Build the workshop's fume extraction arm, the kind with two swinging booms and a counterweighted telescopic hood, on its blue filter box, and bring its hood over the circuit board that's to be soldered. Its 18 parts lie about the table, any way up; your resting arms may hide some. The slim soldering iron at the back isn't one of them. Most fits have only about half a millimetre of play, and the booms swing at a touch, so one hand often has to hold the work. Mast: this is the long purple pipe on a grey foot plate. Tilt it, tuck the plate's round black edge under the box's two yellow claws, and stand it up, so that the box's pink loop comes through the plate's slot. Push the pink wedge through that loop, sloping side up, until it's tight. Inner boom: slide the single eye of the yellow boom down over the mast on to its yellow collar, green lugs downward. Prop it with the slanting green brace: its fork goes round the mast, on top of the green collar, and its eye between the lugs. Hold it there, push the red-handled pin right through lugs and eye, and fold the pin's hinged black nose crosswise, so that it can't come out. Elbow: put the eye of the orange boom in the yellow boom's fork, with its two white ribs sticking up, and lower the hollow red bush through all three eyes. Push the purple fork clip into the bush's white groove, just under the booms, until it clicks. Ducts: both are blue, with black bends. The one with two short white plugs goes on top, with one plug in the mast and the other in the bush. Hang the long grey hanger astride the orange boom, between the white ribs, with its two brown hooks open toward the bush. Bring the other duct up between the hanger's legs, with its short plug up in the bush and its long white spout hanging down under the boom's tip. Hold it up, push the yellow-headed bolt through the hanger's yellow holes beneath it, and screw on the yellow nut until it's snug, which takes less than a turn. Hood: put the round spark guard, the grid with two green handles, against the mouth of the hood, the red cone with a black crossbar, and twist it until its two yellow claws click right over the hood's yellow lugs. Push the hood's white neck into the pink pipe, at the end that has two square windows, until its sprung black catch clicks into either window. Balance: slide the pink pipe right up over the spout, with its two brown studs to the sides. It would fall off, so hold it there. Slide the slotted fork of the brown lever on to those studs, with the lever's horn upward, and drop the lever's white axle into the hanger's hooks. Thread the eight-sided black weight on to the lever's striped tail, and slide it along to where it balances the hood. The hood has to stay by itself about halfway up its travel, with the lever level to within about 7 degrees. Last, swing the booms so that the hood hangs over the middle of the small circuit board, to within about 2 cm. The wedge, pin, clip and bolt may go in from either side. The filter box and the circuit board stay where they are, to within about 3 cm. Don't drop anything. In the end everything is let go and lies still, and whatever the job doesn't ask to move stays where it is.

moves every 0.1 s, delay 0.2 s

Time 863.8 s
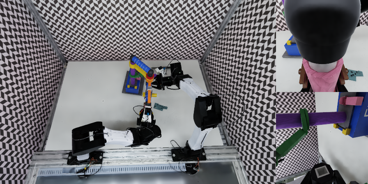C561 R515689369407536507536593498031 L515699332512523597599499488033

R503500507502502499490
R503499506503503499490
R503499506502503498490
R503499506502503499490
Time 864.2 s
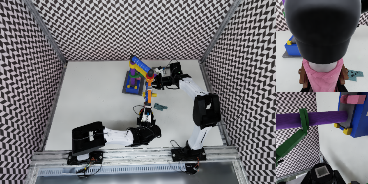C561 R515690369406534505534594497031 L514699332512523597599499488033

R503499506502503499490
R503499506502502498490
R503500505502502498490
R503500504502502498490
R503500504502502498490
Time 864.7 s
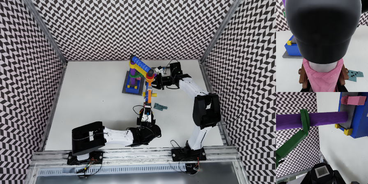C561 R515689370406534505534594497031 L514699332512522597599499488033

R502500504502502499490
R502499503
R501499502
hold
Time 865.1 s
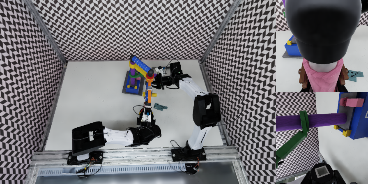C561 R515690371407535507535594498031 L514699332512522597599499488033

hold
hold
hold
hold
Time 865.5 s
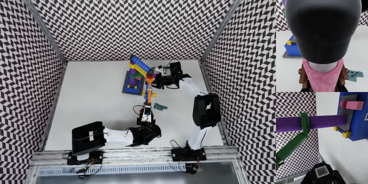C561 R515690371407535508535594499031 L514699332512522597599499488033

hold
R500500498
R500500498
hold
hold
R500498499
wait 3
